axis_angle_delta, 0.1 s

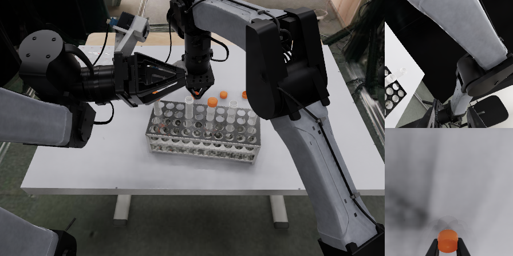R 438 3 27, 1 0 -100, 99 14 1, 20. L 268 39 241, 6 -100 4, -48 0 88, 36. Camera -56 14 549, 59 0 -81, 0 -100 0

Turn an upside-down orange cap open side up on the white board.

right position: -0.4 -0.3 -0.3; rotation: -0.59 0.77 0.24 1.4; gripper: 0.9
left position: 0.0 0.0 0.0; gripper: 3.7
